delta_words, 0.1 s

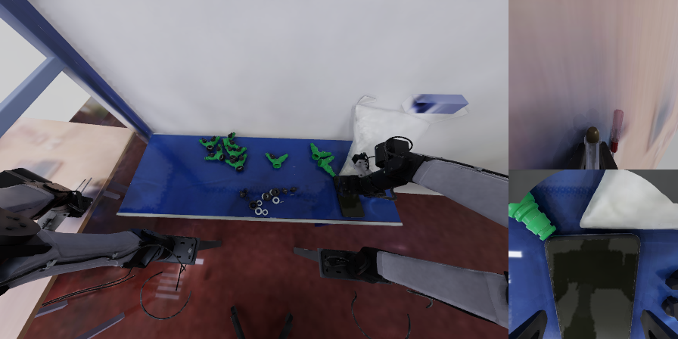R 361 530 168, 0 100 10, 100 0 -4, 91. L -655 497 101, -67 74 0, -73 -67 11, 13. Camera 562, -1 90 44, 100 2 0

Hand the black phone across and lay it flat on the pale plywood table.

R down 7 away 6 tipaway 1 open 1 L right 6 down 9 near 3 tipright 1 close 13
